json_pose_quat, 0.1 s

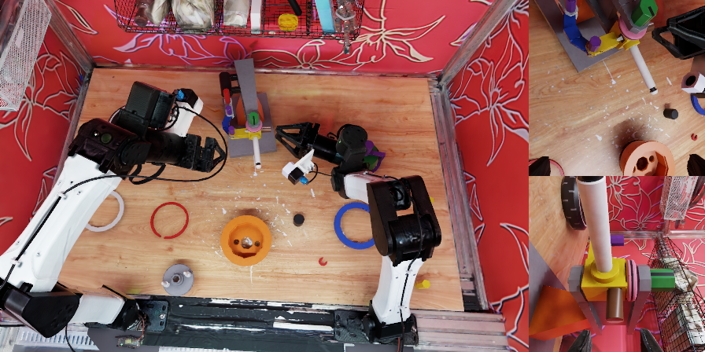R 446 -55 147, 32 95 0, 1 0 100, 36. L 334 115 251, 35 -42 -83, -30 -90 33, 92. Camera 24 -38 890, 38 2 -93, 5 -100 -1
{"right": {"position": [0.446, -0.055, 0.147], "rotation": [0.112, 0.118, 0.697, 0.699], "gripper": 0.036}, "left": {"position": [0.334, 0.115, 0.251], "rotation": [0.197, 0.951, -0.116, 0.210], "gripper": 0.092}}

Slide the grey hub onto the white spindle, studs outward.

{"right": {"rotation": [0.111, 0.118, 0.697, 0.699]}, "left": {"position": [0.280, 0.126, 0.222], "rotation": [0.188, 0.975, -0.071, 0.098], "gripper": 0.093}}
